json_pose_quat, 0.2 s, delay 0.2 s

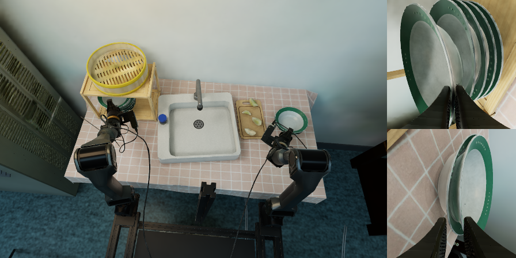R 344 -384 72, 74 -42 -52, 45 -26 85, 16. L 393 412 134, 82 27 -51, -49 -15 -86, 4. Camera -150 25 1024, 46 2 -89, 7 -100 1
{"right": {"position": [0.344, -0.384, 0.072], "rotation": [0.424, 0.753, 0.439, 0.246], "gripper": 0.016}, "left": {"position": [0.393, 0.412, 0.134], "rotation": [0.403, -0.701, 0.513, -0.289], "gripper": 0.004}}

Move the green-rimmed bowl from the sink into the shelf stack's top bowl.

{"left": {"position": [0.406, 0.411, 0.114], "rotation": [0.416, -0.692, 0.505, -0.304], "gripper": 0.000}}
